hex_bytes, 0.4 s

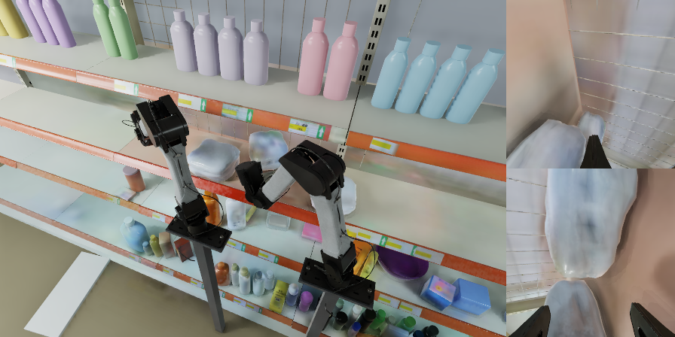R 6 752 767, 1 36 93, 19 92 -35, 69. L -272 694 933, 58 39 72, 19 -92 35, 0. Camera 811, 0 69 72, 100 0 0

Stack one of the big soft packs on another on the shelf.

97E81E75282786C9990008BF6618208328227EEFFF
